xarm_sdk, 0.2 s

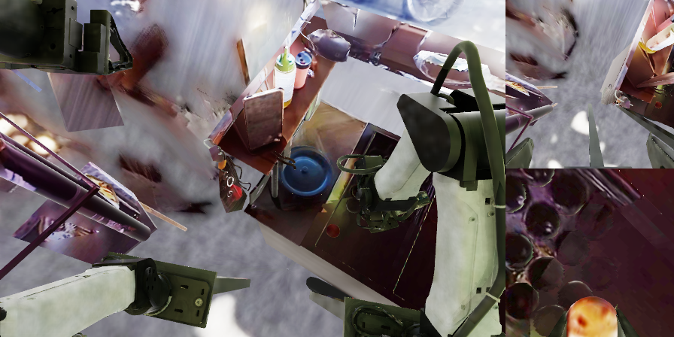R 270 -234 63, 12 -35 -93, -93 -36 2, 35. L 274 273 581, 45 -2 -90, 1 -100 3, 92. Camera 61 4 829, 36 15 -92, 17 -98 -9
right.set_servo_cartesian([269.8, -234.4, 62.9, 178.8, -21.6, -68.3])
right.set_gripper_position(323)
left.set_servo_cartesian([273.6, 272.6, 581.5, 178.0, -26.4, 1.4])
left.set_gripper_position(849)

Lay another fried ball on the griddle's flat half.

right.set_servo_cartesian([283.4, -273.6, 68.2, 178.9, -21.6, -66.0])
right.set_gripper_position(308)
left.set_servo_cartesian([273.7, 272.6, 581.7, 178.0, -26.5, 1.3])
left.set_gripper_position(850)
